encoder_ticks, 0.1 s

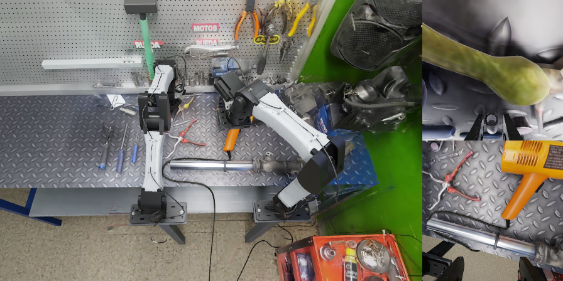R joints 38 88 86 -72 0 29, 254 -29 215, 22 18 -96, 17 -97 -14, 59. L joints -4 151 136 -88 -8 30, 446 224 15, -23 16 -96, -57 -82 1, 21. Camera -196 45 949, 47 -2 -88, -2 -100 1
2486,3048,3030,1227,2048,2382,59,2003,3769,3590,1043,1956,2388,21

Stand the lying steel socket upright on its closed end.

2486,3048,3030,1227,2048,2382,60,2003,3765,3599,1036,1957,2388,0
